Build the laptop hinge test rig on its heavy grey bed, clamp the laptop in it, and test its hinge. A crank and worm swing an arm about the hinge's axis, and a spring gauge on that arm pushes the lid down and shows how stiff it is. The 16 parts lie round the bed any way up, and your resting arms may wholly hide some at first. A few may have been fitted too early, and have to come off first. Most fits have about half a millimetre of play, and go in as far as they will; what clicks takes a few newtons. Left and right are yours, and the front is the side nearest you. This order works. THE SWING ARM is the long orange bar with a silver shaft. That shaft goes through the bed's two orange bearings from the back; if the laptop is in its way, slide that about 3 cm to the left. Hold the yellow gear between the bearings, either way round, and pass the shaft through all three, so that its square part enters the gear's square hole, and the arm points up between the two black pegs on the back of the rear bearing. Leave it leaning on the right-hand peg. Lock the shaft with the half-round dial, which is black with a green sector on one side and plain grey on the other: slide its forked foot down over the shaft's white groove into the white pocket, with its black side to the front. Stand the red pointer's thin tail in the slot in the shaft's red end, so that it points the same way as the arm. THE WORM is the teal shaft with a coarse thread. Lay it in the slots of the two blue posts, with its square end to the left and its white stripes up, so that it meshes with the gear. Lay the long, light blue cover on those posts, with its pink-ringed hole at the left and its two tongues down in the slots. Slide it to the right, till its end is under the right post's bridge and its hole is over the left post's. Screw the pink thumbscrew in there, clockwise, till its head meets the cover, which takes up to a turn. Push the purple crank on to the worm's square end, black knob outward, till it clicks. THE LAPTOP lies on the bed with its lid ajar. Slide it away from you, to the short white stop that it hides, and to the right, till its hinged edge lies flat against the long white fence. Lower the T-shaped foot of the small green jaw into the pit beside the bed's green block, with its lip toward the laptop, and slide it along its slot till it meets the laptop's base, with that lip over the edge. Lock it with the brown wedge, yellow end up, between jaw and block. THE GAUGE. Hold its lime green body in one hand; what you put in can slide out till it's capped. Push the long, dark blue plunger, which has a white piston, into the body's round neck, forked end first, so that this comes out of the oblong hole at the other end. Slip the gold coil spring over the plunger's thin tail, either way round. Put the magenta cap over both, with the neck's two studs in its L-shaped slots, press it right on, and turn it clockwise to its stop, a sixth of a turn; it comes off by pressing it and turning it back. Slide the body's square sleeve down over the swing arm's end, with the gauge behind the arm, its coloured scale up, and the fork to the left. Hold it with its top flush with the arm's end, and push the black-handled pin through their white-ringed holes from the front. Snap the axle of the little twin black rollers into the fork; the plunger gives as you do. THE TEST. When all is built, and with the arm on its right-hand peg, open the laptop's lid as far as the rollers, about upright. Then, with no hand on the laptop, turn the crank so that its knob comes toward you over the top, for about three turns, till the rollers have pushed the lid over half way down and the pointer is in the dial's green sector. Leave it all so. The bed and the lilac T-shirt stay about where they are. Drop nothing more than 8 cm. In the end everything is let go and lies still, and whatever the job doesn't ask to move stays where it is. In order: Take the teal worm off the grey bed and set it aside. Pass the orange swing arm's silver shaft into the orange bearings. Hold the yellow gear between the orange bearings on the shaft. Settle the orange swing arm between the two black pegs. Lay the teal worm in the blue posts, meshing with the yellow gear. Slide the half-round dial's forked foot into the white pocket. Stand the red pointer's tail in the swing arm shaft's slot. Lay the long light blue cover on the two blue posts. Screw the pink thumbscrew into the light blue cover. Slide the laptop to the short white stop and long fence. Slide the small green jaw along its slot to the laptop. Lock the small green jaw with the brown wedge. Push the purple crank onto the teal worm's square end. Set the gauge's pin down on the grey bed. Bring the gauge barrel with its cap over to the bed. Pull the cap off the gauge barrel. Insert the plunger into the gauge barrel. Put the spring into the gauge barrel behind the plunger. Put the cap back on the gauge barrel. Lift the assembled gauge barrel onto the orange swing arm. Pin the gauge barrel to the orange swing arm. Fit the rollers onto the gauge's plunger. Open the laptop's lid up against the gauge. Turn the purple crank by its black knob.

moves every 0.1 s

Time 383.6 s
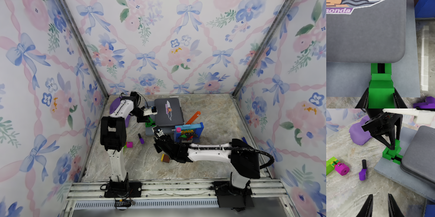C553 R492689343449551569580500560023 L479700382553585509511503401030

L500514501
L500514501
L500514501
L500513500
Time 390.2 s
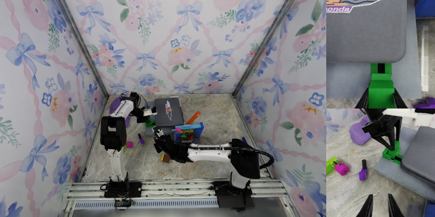C553 R492689343449551569580500560023 L479701382553584508511503401030

hold
hold
hold
hold
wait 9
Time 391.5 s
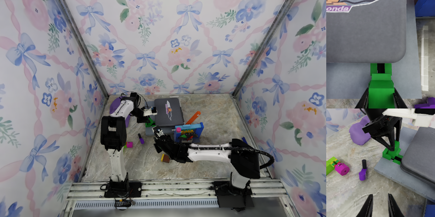C553 R492689343449551569580500560023 L479701382553584508510503401030

L500502500
L500505500
L500507500
L500510500
L500512500
L500515500
L500516500
L500519500
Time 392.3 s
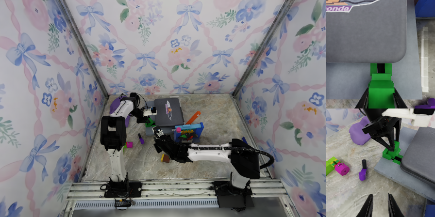C553 R492689343449551569580500560023 L479702382555583508511503401030

L500500500500500500490
hold
hold
hold
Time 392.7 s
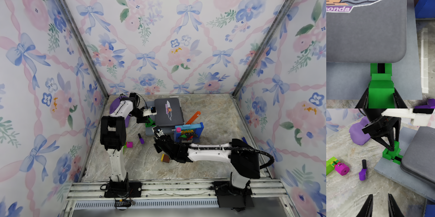C553 R491689343449551569580500560023 L479701382555583508511503401030

hold
L500505498499500504490
L500508496498500507490
L497513495497500508490
L495517494496499508490
L494518494496499506490
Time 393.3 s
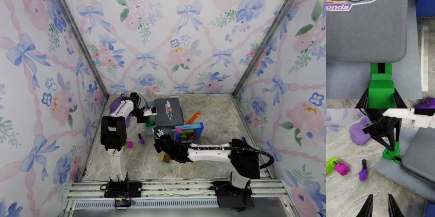C553 R492689343449551569580500560023 L479702382553584508511503401030

L494520494496499506490
L494521494496499506490
L495523494496499506490
L495524494496499506490
L494526494496499506490
L494525494496500506490
L494525494496500506490
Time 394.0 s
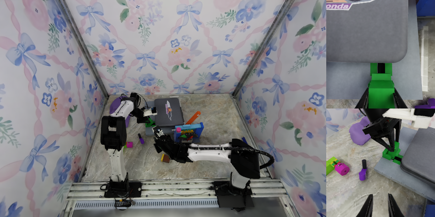C553 R491689343449551569580500560023 L479702382553584508511503401030

L494524494496500506490
L494523494496500506490
L494523494496500506490
L494522494496500506490
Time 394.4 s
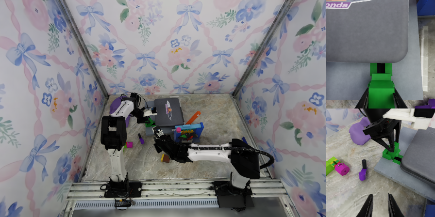C553 R491689343449551569580500560023 L479703382553584508511502401030

L494521494497500506490
L494521494497500506490
L496515495498500504490
L498507497499500503490
L496512495498500505490
L494517494496500506490
L494519494496500506490
L494520494496500506490
L494521494497500506490
L494522494497500506490
L494524494496500505490
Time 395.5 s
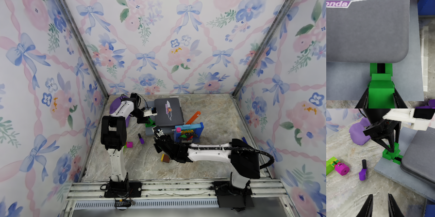C553 R491689343449551569580500560023 L479703382553584508512502401030

L494525494497500505490
L494524494497500506490
L494523494497500506490
L494522494497501506490
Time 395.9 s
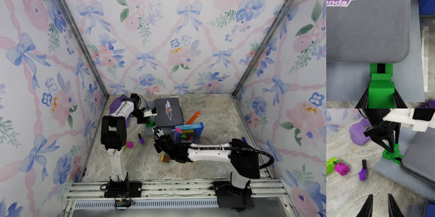C553 R491689343449551569580500560023 L479704382553584508512502401030

L494522494496501506490
L494522494496500506490
L494522494496501506490
L494522494496501506490
L494521494497500506490
L496515495498501505490
L497508497499501504490
L496512495498501505490
L494516494496500506490
L494517494496500506490
L494518494497500506490
L494519494497500506490
L494519494497500506490
L494520494496500506490
L494521494496500505490
L494520494497501505490
L494520494497501506490
L494520494497500506490
L494521494496500506490
L494521494496500506490
L494520494497500506490
L494520494497501506490
L494520494497500505490
L494512502501500504490
L494504511505500503490
L498508504502501503490
L503512497499502502490
L502515490495502503490
L500517483492502503490
L494519484491500505490
L488521484491499507490
L485521492495499508490
L483520498498498509490
L489517502500500507490
L495515506503501506490
L500515503501502504490
L504514500500502502490
L502516493497502502490
L502519486493502503490
L497520490495501504490
L491520495497500506490
L491520495497500506490
L492520495497500505490
L492520495497500505490
L492520494496500505490
L493520494497500506490
L493520494497500506490
L492520494497500505490
L492520495496500505490
L497510497498500503490
L503501499500501501490
L503501499
L502502499
L502502499
L502502499
L502502499
L502502499
L502502499
L502502499
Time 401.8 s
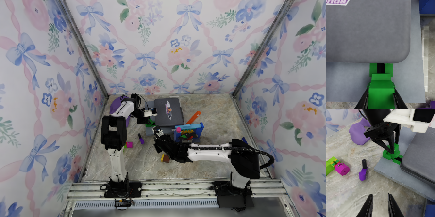C553 R491689343449551569580500560023 L479704382553585508512502401030

L501499499
L501497499
L501496499
L501495499
